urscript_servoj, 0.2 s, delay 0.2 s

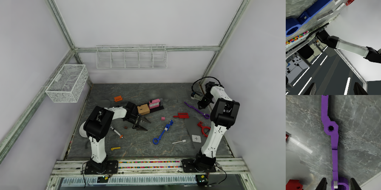R joints -18 125 105 -67 0 -59, 413 -442 69, 3 -2 -100, 65 -76 4, 33. L joints -26 110 59 -31 82 -59, 222 14 128, -41 -90 -13, 68 -40 62, 54. Camera -114 58 871, 64 -2 -77, -2 -100 1
servoj([-0.3084, 2.1860, 1.8248, -1.1664, 0.0035, -1.0261]) # right
rq_move(165) # right
servoj([-0.4477, 1.9259, 1.0359, -0.5382, 1.4262, -1.0263]) # left
rq_move(108) # left

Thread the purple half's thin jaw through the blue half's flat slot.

servoj([-0.3070, 2.2190, 1.8259, -1.1578, -0.0022, -1.0276]) # right
rq_move(163) # right
rq_move(107) # left
